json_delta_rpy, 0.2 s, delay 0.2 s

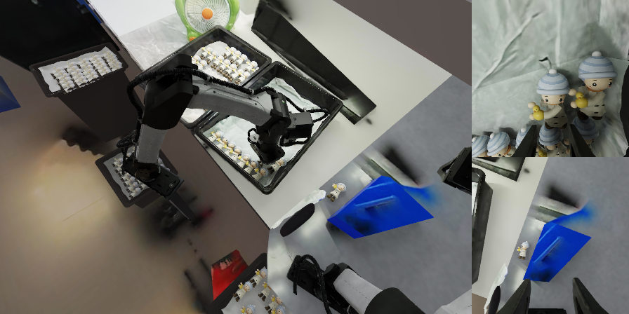R 272 -352 314, 46 1 -89, 0 -100 -1, 42. L 234 16 50, 0 1 -100, -48 -88 -1, 32. Camera -84 -76 715, 37 23 -90, 53 -85 0

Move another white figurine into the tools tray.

{"left": {"position": {"x": 0.0, "y": 0.2, "z": -6.0}, "rotation": {"roll": -0.1, "pitch": -0.1, "yaw": 0.0}}}
